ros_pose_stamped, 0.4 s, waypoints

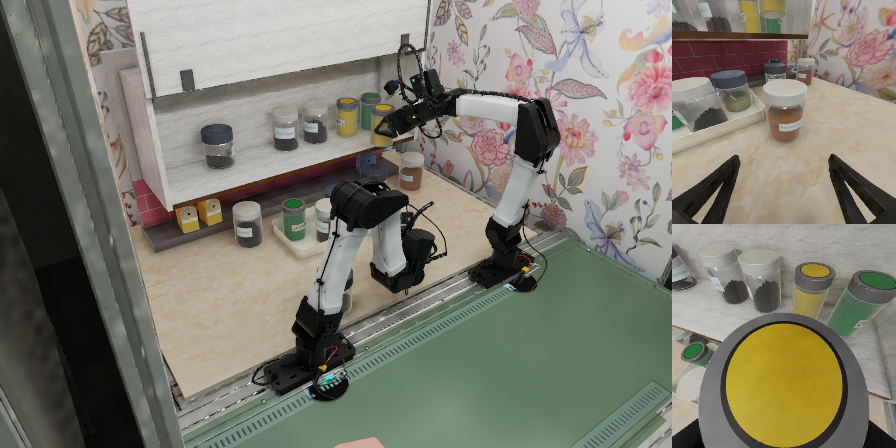R 428 -220 284, 81 26 -52, 31 -95 1, 68. L 165 -78 83, 83 -53 -18, -53 -85 0, 91. Camera -668 694 866, 69 -47 -54, -56 -83 0
right_pose: {position: {x: 0.4279, y: -0.2201, z: 0.2836}, orientation: {x: -0.861, y: -0.139, z: -0.483, w: 0.075}}
right_gripper: {position: 0.0680}
left_pose: {position: {x: 0.1654, y: -0.0782, z: 0.0831}, orientation: {x: 0.738, y: -0.213, z: 0.616, w: 0.178}}
left_gripper: {position: 0.0914}

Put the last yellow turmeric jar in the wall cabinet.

right_pose: {position: {x: 0.4296, y: -0.2212, z: 0.2936}, orientation: {x: -0.854, y: -0.150, z: -0.490, w: 0.086}}
right_gripper: {position: 0.0476}
left_pose: {position: {x: 0.1648, y: -0.0826, z: 0.0751}, orientation: {x: 0.740, y: -0.202, z: 0.619, w: 0.166}}
left_gripper: {position: 0.0920}
